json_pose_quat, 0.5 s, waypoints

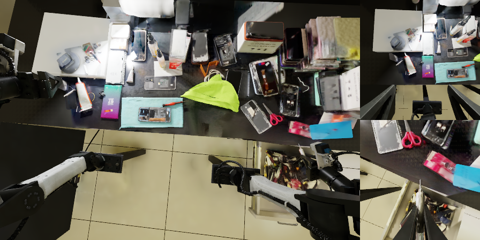R 114 -575 61, 50 16 -85, 38 -92 5, 13. L 272 357 324, 49 1 -87, 1 -100 0, 94. Camera 134 -83 759, 13 6 -99, 9 -99 -4
{"right": {"position": [0.114, -0.575, 0.061], "rotation": [0.030, -0.941, -0.194, -0.274], "gripper": 0.013}, "left": {"position": [0.272, 0.357, 0.324], "rotation": [0.003, -0.968, -0.007, -0.251], "gripper": 0.094}}

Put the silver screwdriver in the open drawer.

{"right": {"position": [-0.010, -0.670, -0.081], "rotation": [0.006, -0.958, -0.001, -0.285], "gripper": 0.000}}
